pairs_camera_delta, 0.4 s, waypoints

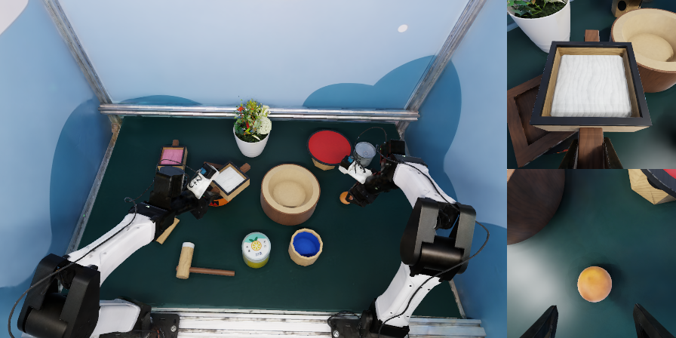R 330 76 952, -28 31 91, 68 -60 42, 68. L -123 73 878, 56 -13 82, 70 60 -38, 20. Camera 901, 1 -56 -83

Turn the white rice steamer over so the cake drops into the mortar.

R: position x=-31 y=-9 z=-48 rotation rx=+5.0 ry=-3.0 rz=+15.1 grip=-1 | L: position x=+24 y=+10 z=-23 rotation rx=-1.1 ry=+14.5 rz=+18.4 grip=-20
